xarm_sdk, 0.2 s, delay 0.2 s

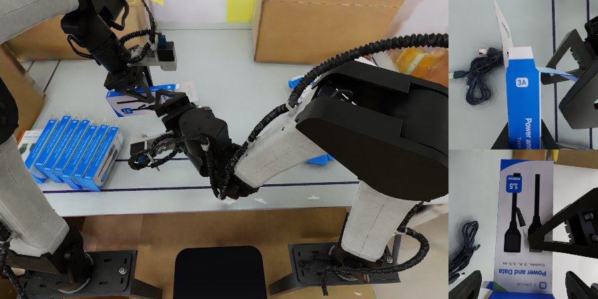R 308 96 144, 85 52 -12, 4 15 99, 81. L 341 137 154, -4 -42 -91, -100 0 4, 22. Camera -75 -8 554, 55 -4 -83, -4 -100 2
right.set_servo_cartesian([307.6, 95.5, 144.2, 96.7, 6.1, 122.4])
right.set_gripper_position(734)
left.set_servo_cartesian([340.7, 136.5, 154.1, 177.3, -24.8, -88.9])
left.set_gripper_position(199)

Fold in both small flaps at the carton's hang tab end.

right.set_servo_cartesian([324.0, 93.1, 147.6, 96.7, 6.1, 122.8])
right.set_gripper_position(725)
left.set_gripper_position(174)
